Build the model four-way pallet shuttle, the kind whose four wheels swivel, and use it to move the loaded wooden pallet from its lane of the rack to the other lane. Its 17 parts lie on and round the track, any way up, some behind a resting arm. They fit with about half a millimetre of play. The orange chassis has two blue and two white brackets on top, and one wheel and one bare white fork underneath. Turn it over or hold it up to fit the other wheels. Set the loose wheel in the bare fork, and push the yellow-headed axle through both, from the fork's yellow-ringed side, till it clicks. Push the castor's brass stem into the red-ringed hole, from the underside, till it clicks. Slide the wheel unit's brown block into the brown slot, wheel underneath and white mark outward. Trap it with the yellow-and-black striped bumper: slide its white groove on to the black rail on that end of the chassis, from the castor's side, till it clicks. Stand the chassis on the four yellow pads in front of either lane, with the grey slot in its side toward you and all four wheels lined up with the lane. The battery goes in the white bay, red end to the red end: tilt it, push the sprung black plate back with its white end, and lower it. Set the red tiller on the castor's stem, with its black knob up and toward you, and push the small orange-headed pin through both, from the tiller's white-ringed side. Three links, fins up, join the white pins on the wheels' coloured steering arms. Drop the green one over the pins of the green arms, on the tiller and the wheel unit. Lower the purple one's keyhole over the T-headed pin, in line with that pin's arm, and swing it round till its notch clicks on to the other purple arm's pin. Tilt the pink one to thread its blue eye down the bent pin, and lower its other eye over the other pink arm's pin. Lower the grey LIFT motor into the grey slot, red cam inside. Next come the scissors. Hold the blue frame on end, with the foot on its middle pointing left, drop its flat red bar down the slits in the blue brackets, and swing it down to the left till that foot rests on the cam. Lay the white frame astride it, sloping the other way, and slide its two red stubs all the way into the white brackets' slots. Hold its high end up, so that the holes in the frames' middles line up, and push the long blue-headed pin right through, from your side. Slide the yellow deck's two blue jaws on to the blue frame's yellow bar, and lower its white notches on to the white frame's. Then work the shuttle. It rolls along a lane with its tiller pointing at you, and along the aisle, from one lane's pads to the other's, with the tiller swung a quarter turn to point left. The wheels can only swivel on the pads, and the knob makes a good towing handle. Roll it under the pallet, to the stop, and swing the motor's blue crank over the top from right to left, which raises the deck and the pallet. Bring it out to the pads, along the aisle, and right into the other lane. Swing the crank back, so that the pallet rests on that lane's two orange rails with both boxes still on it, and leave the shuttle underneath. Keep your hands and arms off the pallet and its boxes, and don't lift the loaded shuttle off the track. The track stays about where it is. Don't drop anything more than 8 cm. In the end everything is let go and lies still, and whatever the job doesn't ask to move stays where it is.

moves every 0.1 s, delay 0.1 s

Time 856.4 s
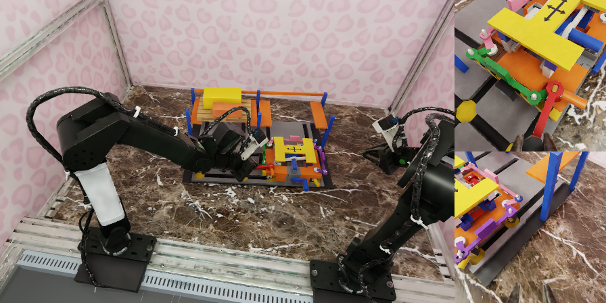C547 R604653389451559564579500561019 L524663388564565541553502415017

L505500498
L505501498
L505501498
L504501498
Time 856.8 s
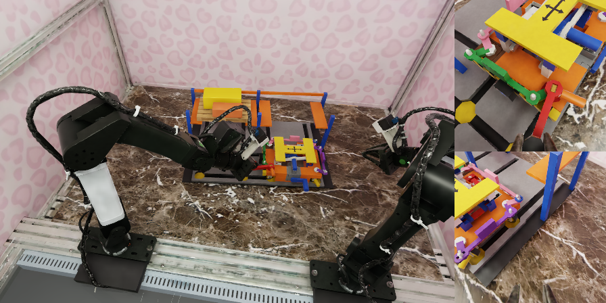C547 R604653389451559564579500561019 L524663388564565540552502414017

L503501498
L502500498
hold
hold
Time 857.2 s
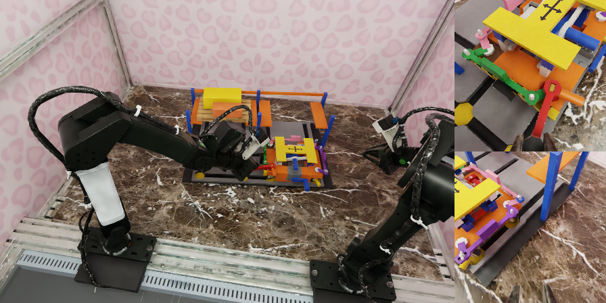C547 R604653389451559564579500561019 L525663388565565539551501414017

hold
L500500504
L500500508
L500500509
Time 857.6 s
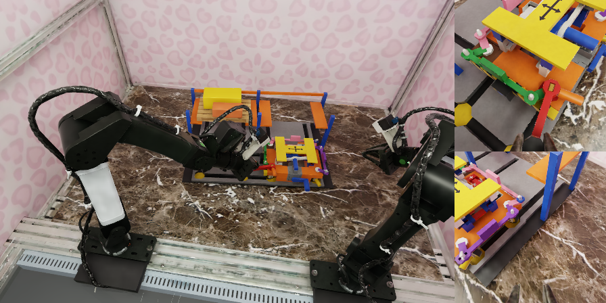C547 R604653389451559564579500561019 L525663388565565539551501414017

L500500511
L499500511
L499500513
L499500511
